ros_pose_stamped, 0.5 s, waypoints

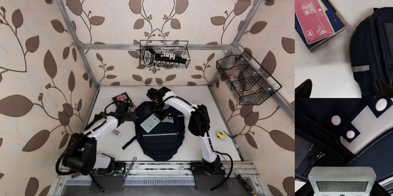R 310 -2 120, -5 7 -100, -73 -69 -1, 78. L 328 207 116, 58 -10 -81, -10 -99 6, 93. Camera -140 68 880, 64 0 -77, 0 -100 0
right_pose: {position: {x: 0.3097, y: -0.0019, z: 0.1202}, orientation: {x: -0.917, y: 0.396, z: 0.036, w: 0.020}}
right_gripper: {position: 0.0778}
left_pose: {position: {x: 0.3282, y: 0.2065, z: 0.1158}, orientation: {x: 0.950, y: -0.036, z: 0.307, w: 0.043}}
left_gripper: {position: 0.0929}

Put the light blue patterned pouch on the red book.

right_pose: {position: {x: 0.3110, y: -0.0047, z: 0.1131}, orientation: {x: -0.911, y: 0.409, z: 0.046, w: 0.011}}
right_gripper: {position: 0.0624}
left_pose: {position: {x: 0.2470, y: 0.1283, z: 0.1542}, orientation: {x: 0.849, y: -0.287, z: 0.418, w: 0.148}}
left_gripper: {position: 0.0930}
